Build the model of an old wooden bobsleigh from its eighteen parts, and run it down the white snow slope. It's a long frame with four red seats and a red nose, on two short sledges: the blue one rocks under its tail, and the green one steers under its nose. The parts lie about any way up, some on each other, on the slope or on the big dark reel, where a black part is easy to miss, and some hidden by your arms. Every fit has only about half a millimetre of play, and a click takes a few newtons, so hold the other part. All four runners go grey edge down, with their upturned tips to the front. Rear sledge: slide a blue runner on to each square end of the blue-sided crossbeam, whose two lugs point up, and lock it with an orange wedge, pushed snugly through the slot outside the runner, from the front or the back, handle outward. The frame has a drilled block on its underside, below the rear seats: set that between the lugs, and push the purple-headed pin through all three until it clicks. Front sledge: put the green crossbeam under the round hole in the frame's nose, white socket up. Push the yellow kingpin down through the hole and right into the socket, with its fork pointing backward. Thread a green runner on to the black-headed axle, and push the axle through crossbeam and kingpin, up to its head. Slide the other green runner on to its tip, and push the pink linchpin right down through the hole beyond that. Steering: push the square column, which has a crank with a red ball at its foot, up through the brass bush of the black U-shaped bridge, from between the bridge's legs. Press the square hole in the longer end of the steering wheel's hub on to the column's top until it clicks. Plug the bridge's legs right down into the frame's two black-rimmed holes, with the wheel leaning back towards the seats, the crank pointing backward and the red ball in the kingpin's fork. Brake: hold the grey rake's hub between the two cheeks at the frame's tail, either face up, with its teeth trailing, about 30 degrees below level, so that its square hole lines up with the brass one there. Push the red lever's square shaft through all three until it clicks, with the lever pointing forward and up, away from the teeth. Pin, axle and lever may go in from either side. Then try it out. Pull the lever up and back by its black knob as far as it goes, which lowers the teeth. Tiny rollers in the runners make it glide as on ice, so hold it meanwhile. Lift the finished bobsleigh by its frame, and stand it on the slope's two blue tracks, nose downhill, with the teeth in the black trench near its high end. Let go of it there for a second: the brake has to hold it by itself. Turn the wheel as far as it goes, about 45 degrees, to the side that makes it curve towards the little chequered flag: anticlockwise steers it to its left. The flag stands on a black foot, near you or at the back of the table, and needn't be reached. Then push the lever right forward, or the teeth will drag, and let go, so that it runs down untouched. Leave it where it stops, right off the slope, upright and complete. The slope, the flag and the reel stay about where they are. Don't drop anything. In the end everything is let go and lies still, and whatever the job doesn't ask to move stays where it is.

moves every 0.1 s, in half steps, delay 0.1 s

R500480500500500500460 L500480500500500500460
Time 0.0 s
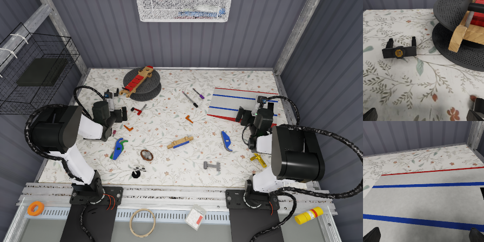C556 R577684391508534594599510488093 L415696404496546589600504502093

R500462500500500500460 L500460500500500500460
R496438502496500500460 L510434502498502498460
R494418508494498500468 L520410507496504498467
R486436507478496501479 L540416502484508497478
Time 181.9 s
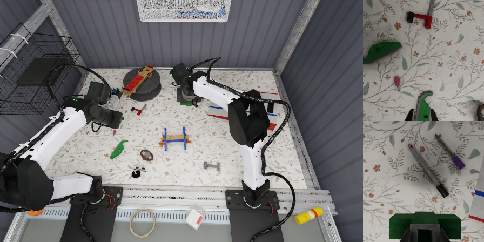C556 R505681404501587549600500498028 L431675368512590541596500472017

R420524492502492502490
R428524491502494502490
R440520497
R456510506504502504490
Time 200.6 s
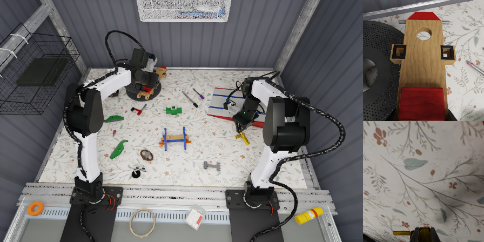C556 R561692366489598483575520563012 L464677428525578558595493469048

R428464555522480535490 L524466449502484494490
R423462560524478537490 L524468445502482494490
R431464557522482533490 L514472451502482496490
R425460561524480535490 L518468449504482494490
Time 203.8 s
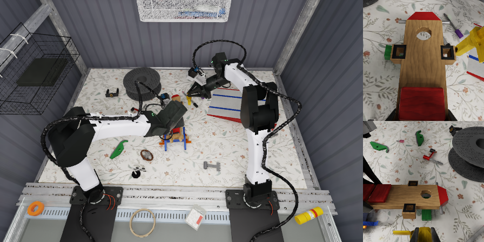C556 R504670402415553496497502600012 L491683380520568571595468504048

R494480500504498506490 L480514499504496506490
R498486502 L482510499504496506490
R500492500 L482508499502496506490
R502494500 L480510499502496506490
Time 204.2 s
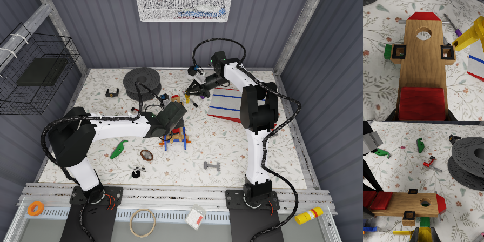C556 R502668402414550496495501600012 L491683380521567571594467504048

R502496500 L480510499502496508490
R502496500 L482508499502496506490
R502496500 L488502501
R502496500 L494498500
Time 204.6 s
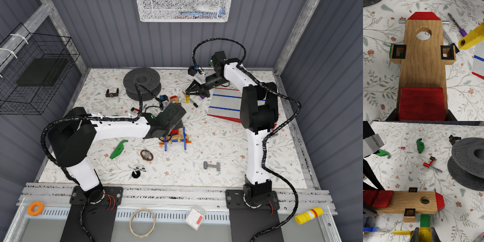C556 R502668402413550496495500600012 L490685380519567571595469505048

L498496500
R502496500 L500496500
hold
hold
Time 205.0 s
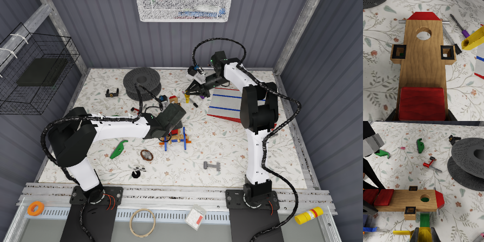C556 R502668402413550496495500600012 L489685380517567572595470506048

hold
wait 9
L500502498
L498508496
L498510496
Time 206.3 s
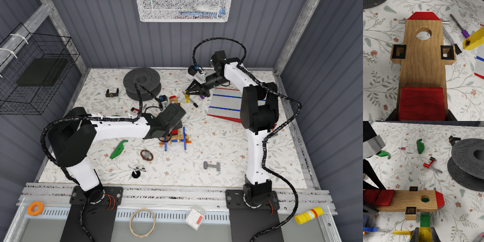C556 R502667402413550496495500600012 L489685380517567572595470506048

L498508498
L502506500
L506510502
L506510502
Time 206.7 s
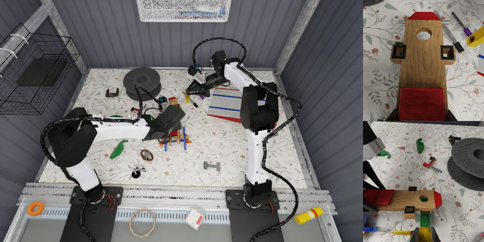C556 R502667402414550496495500600012 L488686379517567572595470506048

L504510502
L504516500
L504520500
L498522502
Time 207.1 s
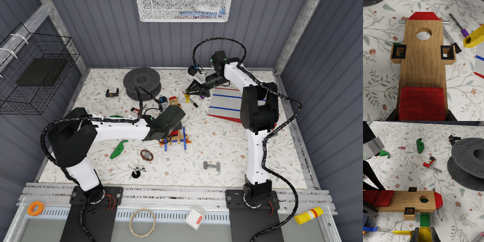C556 R502667402414550496495500600012 L489686379518566573595468505048

L492522504498496504490
L490522504
L488520505
L488520505
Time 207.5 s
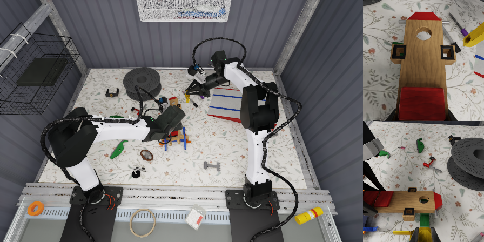C556 R502667402414550496495500600012 L489686379519566573595468505048

L488520505
L490516504
L492514504
L494514504
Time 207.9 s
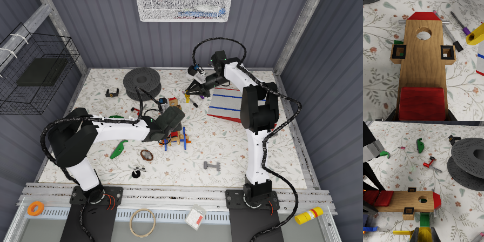C556 R502667402414550496495500600012 L489687379518566573595469505048

L494514504
L494512504
L494512504
L494512502
L496510502
L496504502
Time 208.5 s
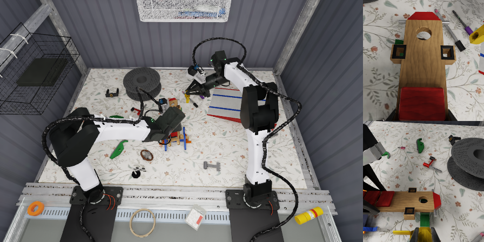C556 R502667402414550496495500600012 L488688379517567572595470505048

hold
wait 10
L502500498500500502490
L504500496500500506490
L504500496498500508490
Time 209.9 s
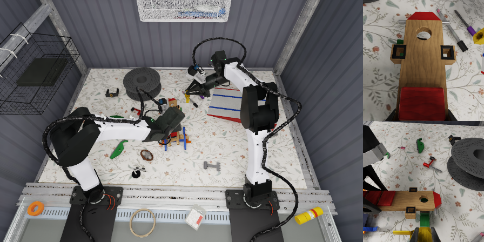C556 R502667402414550496495500600012 L488689379516567572595470506048

L504502496499500512490
L502500498498502510490
L504498498498502508490
L506496496498502510490
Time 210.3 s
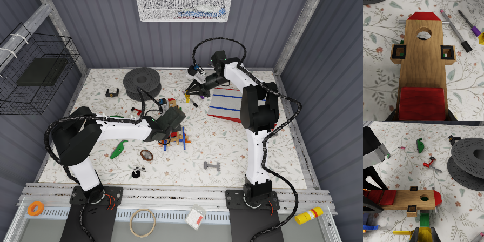C556 R502667402414550496495500600012 L487690379514568572596473507048

L506498496499502512490
L508496498499502514490
L506498496499502514490
L502500496499502514490
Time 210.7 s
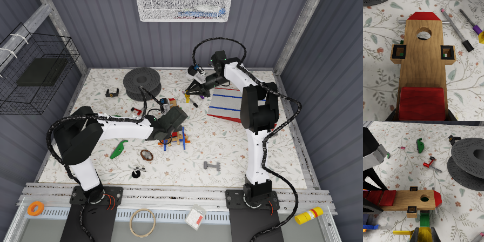C556 R502667402414550496495500600012 L487689379511568572597477508048

L502502496499504514490
L502502496499504514490
L502500498499504514490
L504500496499504514490
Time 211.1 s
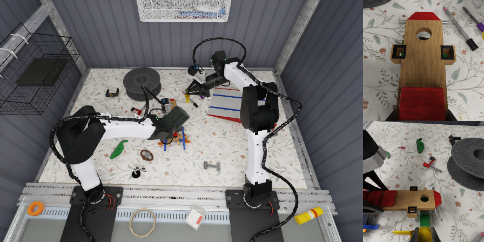C556 R502667402414550496495500600012 L487690379507569572598481508048

L504500496499504514490
L504500496499504514490
L502500496499502514490
L502500496499502516490
